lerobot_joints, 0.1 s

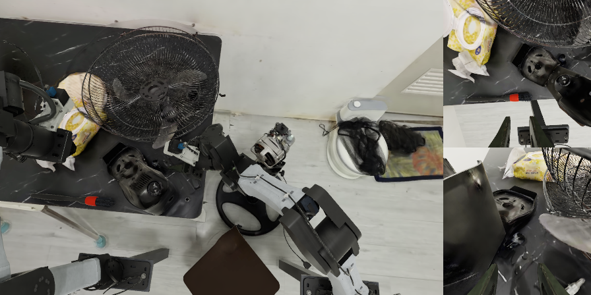R joints 47 132 82 17 -37 -17, 317 180 59, 2 90 -44, 100 -5 -7, 43. L joints 17 89 96 -88 4 22, 281 387 241, 17 -1 -99, -8 -100 0, 22. Camera 134 23 820, 30 3 -95, 9 -100 0
{"right_j1.pos": 47.1, "right_j2.pos": 132.2, "right_j3.pos": 82.2, "right_j4.pos": 16.9, "right_j5.pos": -36.8, "right_j6.pos": -16.9, "right_grip.pos": 47, "left_j1.pos": 17.3, "left_j2.pos": 89.5, "left_j3.pos": 96.3, "left_j4.pos": -87.9, "left_j5.pos": 3.7, "left_j6.pos": 21.9, "left_grip.pos": 24}

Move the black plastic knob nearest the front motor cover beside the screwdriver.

{"right_j1.pos": 49.0, "right_j2.pos": 137.6, "right_j3.pos": 89.9, "right_j4.pos": 15.4, "right_j5.pos": -38.1, "right_j6.pos": -18.0, "right_grip.pos": 47, "left_j1.pos": 17.3, "left_j2.pos": 89.5, "left_j3.pos": 96.3, "left_j4.pos": -87.9, "left_j5.pos": 3.7, "left_j6.pos": 21.9, "left_grip.pos": 24}
